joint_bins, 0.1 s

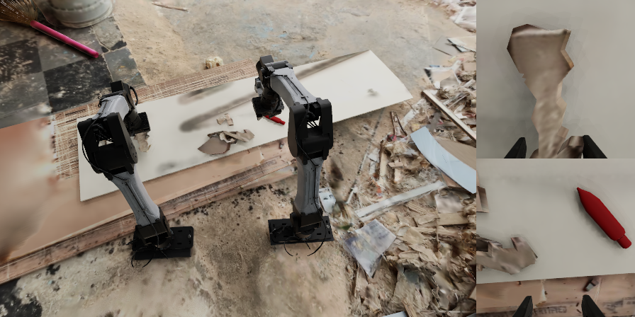R joints 11 117 100 -67 -3 0, 409 -144 106, 10 7 -99, 19 -98 -6, 44. L joints 15 116 85 -47 -2 0, 414 343 46, 20 8 -98, 26 -96 -3, 50. Camera -180 -20 891, 47 -2 -88, -6 -100 -1

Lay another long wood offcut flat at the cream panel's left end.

134 135 137 126 129 132 118 129 129 128 130 128 129 119
